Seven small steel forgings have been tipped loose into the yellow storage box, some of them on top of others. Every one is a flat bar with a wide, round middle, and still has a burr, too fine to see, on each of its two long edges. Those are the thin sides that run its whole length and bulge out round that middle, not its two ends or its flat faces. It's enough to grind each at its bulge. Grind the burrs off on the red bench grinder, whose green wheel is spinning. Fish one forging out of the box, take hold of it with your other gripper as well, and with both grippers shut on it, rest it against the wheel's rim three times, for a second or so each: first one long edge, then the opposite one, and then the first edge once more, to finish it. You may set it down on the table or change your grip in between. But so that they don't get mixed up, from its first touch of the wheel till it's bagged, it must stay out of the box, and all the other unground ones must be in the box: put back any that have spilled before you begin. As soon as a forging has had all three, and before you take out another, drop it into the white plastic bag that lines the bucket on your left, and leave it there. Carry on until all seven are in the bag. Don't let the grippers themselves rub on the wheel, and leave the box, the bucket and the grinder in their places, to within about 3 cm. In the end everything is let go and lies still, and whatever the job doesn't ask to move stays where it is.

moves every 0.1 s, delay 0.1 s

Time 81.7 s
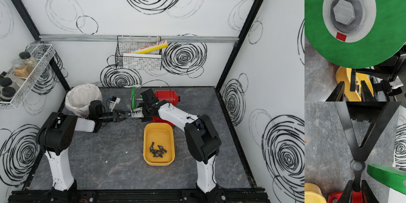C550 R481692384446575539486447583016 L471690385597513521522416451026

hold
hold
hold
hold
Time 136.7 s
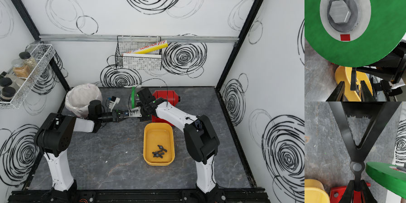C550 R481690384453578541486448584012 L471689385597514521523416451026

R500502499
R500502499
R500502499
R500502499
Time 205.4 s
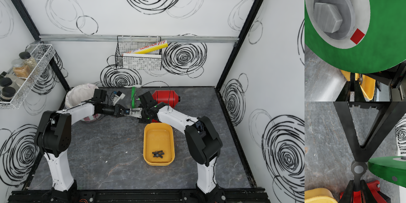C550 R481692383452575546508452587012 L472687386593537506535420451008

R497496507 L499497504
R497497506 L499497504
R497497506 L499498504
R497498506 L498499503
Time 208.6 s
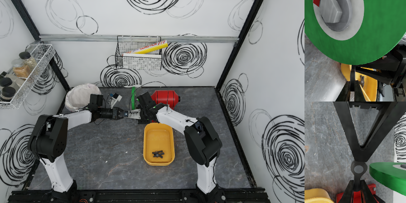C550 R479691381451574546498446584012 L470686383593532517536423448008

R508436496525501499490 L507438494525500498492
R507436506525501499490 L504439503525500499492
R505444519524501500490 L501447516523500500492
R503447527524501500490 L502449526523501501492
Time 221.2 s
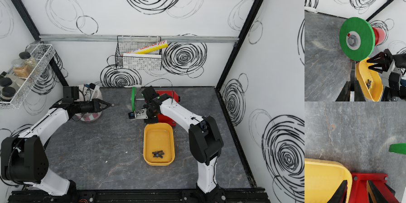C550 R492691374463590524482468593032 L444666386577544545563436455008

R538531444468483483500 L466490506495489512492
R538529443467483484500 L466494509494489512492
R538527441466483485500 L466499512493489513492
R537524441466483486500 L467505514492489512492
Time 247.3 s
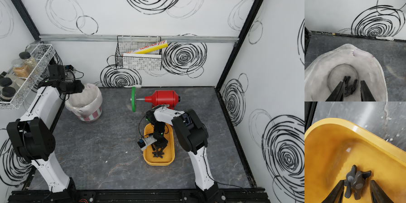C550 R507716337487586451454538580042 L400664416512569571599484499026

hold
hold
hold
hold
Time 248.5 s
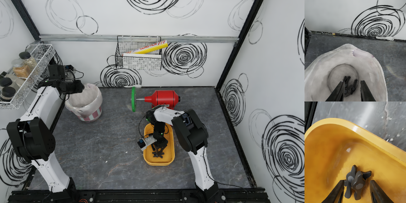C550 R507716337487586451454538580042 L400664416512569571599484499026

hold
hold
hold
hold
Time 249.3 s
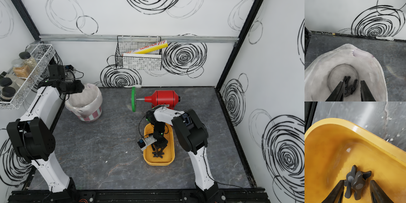C550 R507716337487586451454538580042 L400664416512569571599484499026

R501501499
R500502499
R500502499
R499502501500500500460
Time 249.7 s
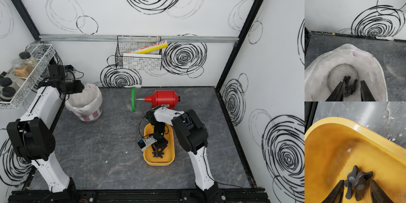C550 R508716336487586451454539580042 L400664416512569571599484499026

R499501501500500501460
R499501501500500501478
R500501501500501500478
R500501501500501500478
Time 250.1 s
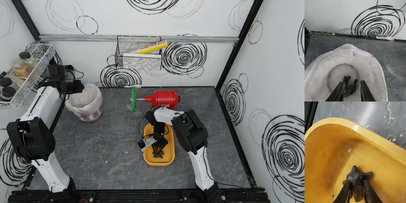C550 R508716336487586451454539580022 L400664416512569571599484499026

hold
hold
R500496503
R500491504
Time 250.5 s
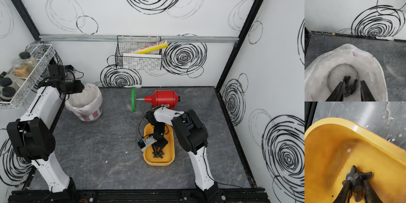C550 R508716336487586451454539580022 L400664416512569571599484499026

R501484508502501500490
R501477511504501500490
R501479512511503500490
R501483513517505500490
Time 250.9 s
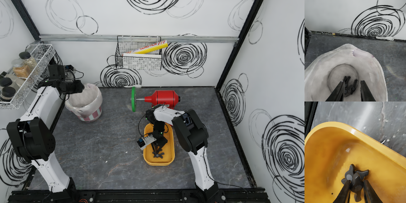C550 R507714338486587453454536581022 L400664416512569571599484499026

R501491514523507500490
R499499517526508501490
R495505519528509502490
R492505523529510504490
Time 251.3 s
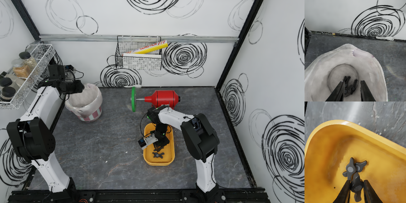C550 R508711339484594471459521589022 L400664416512569571599484499026

R490504527530512506490
R489502530531513508490
R487503531529513509490
R486503530526512509490
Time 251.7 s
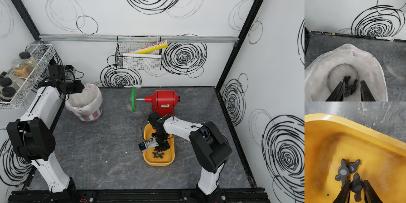C550 R508714340480598492467501594022 L400664416512569571599484499026

R485507530521509508490
R485510527516507507490
R486508524512505505490
R488507520509503504490
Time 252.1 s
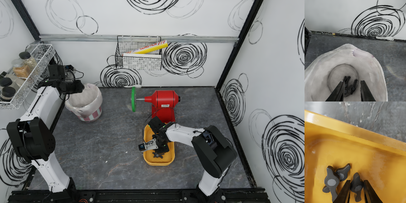C550 R507718344475596511476483596022 L400664416512569571599484499026

R490505516507502503490
R493504512505501502490
R495503510504501501514
R495502510504501501512
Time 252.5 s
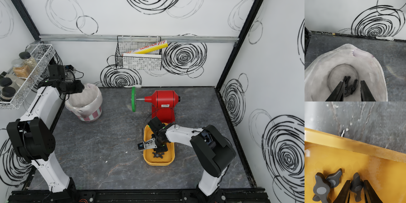C550 R505719346473595515478479595022 L400664416512569571599484499026

R495502509504501500510
R496502509503501500500
R497502507
R497500506
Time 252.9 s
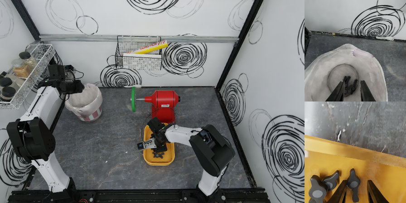C550 R505720347473595516478478595033 L400664416512569571599484499026

R498493505
R499488503
R504479503499499500500
R508470502496498499500
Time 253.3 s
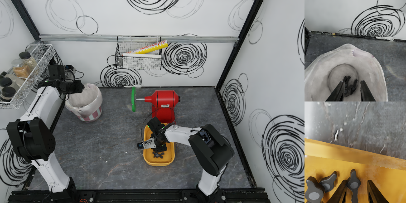C550 R505720348474595517478477595033 L400664416512569571599484499026

R516467505490496498492
R523469504483494498492
R522479498482493498495
R519492488481493497500
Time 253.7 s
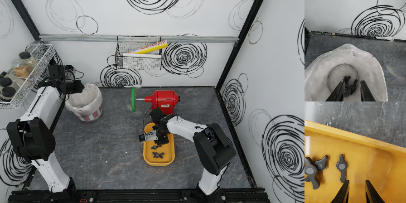C550 R507711353474595514479480596026 L400664416512569571599484499026

R515499480482493497500
R510499481485493499500
R506496486489495500500
R505496489492497501500
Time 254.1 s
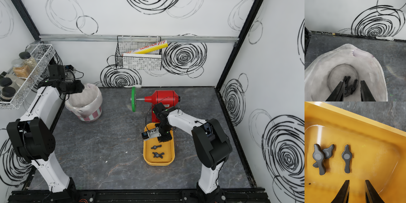C550 R511709353477597501475493596025 L400664416512569571599484499026

R503497490494497501500
R502497491495498501500
R502497492495498502500
R502497493495498502500
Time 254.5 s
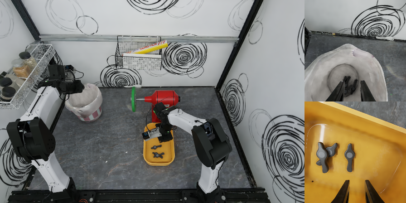C550 R512709352477597498473496596025 L400664416512569571599484499026

R501497494496499501500
R500498496
R499499497
hold
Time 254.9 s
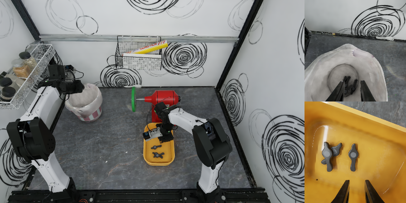C550 R513708351476597495472498596025 L400664416512569571599484499026

hold
hold
hold
hold
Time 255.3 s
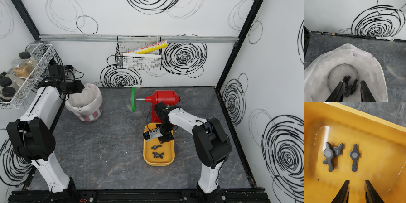C550 R513708350476597494472500596025 L400664416512569571599484499026

hold
hold
hold
hold
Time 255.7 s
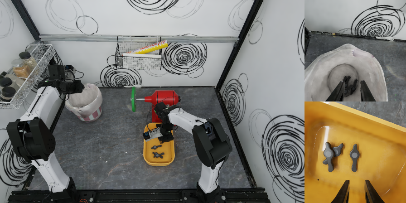C550 R513708350476597494472499596025 L400664416512569571599484499026

hold
hold
hold
hold
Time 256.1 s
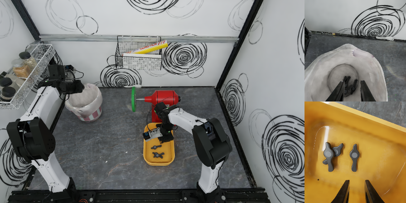C550 R513708350476597494472499596025 L400664416512569571599484499026

hold
hold
hold
hold
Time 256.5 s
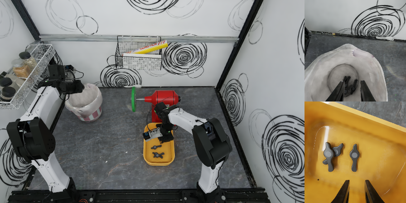C550 R513708350476597494472499596025 L400664416512569571599484499026

hold
hold
hold
hold
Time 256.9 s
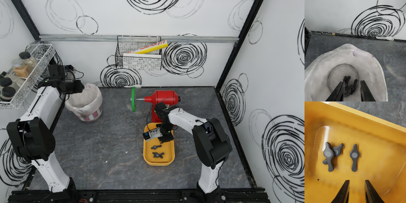C550 R513708350476597494472499596025 L400664416512569571599484499026

hold
hold
hold
hold
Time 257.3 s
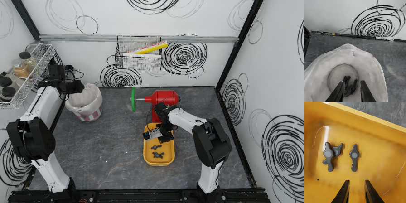C550 R513708350476597494472499596025 L400664416512569571599484499026

hold
hold
hold
hold
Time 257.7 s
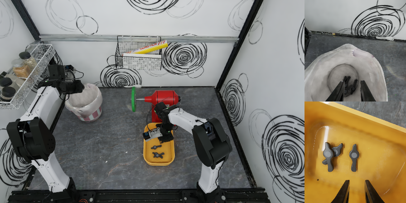C550 R512708350476597494472499596025 L400664416512569571599484499026

hold
R501504499501500501500
R501508497
R501516494501500503507
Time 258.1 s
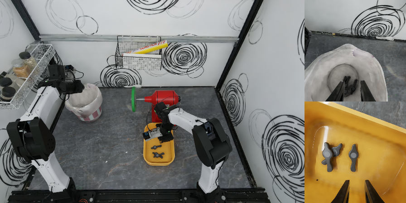C550 R512708351475597495472498596025 L400664416512569571599484499026

R501521490501500503507
R500517492501500503500
R496512496501500504500
R494509499502500504500
